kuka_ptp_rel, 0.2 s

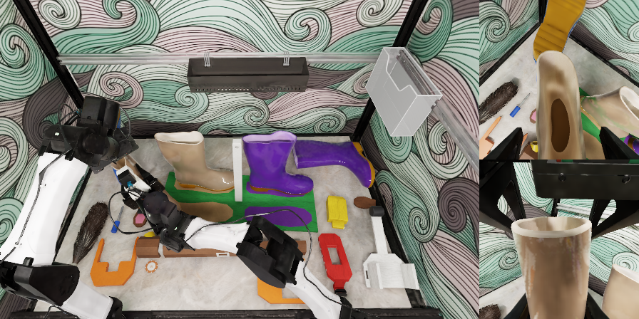R joints 65 131 99 42 28 -16, 339 257 279, 79 59 15, 56 -80 20, 42. L joints -12 90 111 -75 -20 -42, 369 292 334, 60 24 -77, 56 -81 18, 78. Camera -127 -56 888, 64 1 -77, 0 -100 -1

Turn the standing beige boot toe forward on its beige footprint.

R: PTP_REL {A1 0.05, A2 -0.02, A3 0.01, A4 -0.02, A5 0.05, A6 -0.01}
R: GRIP(0.0)
L: PTP_REL {A1 -1.09, A2 0.05, A3 2.64, A4 -3.21, A5 -0.62, A6 -1.01}
L: GRIP(78.4)
